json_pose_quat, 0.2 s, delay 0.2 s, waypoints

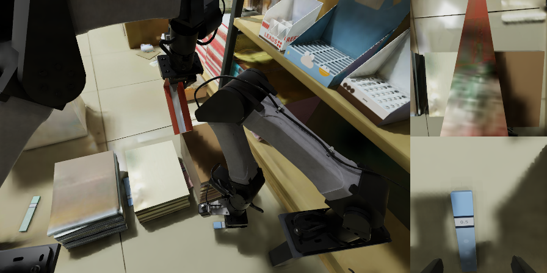R 140 -177 57, 3 2 -100, 100 -8 3, 64. L 398 -25 413, 29 7 -95, 20 -98 -1, 23. Camera -81 -2 761, 63 -15 -76, -15 -99 8
{"right": {"position": [0.140, -0.177, 0.057], "rotation": [0.004, 0.736, 0.677, 0.018], "gripper": 0.064}, "left": {"position": [0.398, -0.025, 0.413], "rotation": [0.019, -0.983, -0.101, -0.152], "gripper": 0.023}}

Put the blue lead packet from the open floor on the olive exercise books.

{"right": {"position": [0.133, -0.181, 0.056], "rotation": [0.001, 0.734, 0.679, 0.004], "gripper": 0.063}, "left": {"position": [0.397, -0.025, 0.415], "rotation": [0.019, -0.982, -0.103, -0.157], "gripper": 0.000}}
